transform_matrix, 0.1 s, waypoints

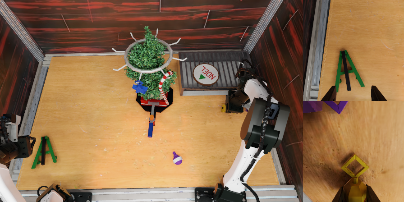R 391 -409 22, 4 9 -100, -98 18 -2, 29. L 199 413 207, 57 4 -82, 7 -100 0, 42. Camera -20 -46 924, 46 0 -89, -2 -100 -2
right matrix: -0.179 -0.983 0.035 0.391 -0.979 0.182 0.088 -0.409 -0.093 -0.019 -0.996 0.022; gripper: 0.029
left matrix: 0.819 0.073 0.568 0.199 0.058 -0.997 0.045 0.413 0.570 -0.004 -0.822 0.207; gripper: 0.042

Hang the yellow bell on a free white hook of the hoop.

right matrix: -0.190 -0.981 0.034 0.391 -0.978 0.192 0.084 -0.409 -0.089 -0.017 -0.996 0.030; gripper: 0.000
left matrix: 0.818 0.069 0.570 0.199 0.049 -0.997 0.051 0.413 0.572 -0.013 -0.820 0.207; gripper: 0.041
